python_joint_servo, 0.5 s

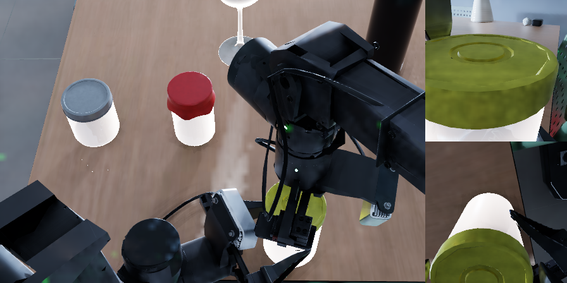R joints 38 123 115 -81 1 144, 333 -50 111, 1 -1 -100, -96 28 -1, 86. L joints -37 128 42 84 29 3, 332 -42 52, 43 -90 -4, -90 -43 -1, 70. Camera -1 5 705, 58 6 -81, 4 -100 -5
right.servo_j([0.656, 2.139, 2.007, -1.417, 0.016, 2.513])
right.gripper.move(0.086)
left.servo_j([-0.645, 2.230, 0.733, 1.458, 0.506, 0.053])
left.gripper.move(0.070)

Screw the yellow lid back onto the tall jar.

right.servo_j([0.643, 2.125, 2.159, -1.576, 0.019, 2.461])
right.gripper.move(0.087)
left.servo_j([-0.652, 2.174, 0.736, 1.396, 0.442, 0.048])
left.gripper.move(0.030)
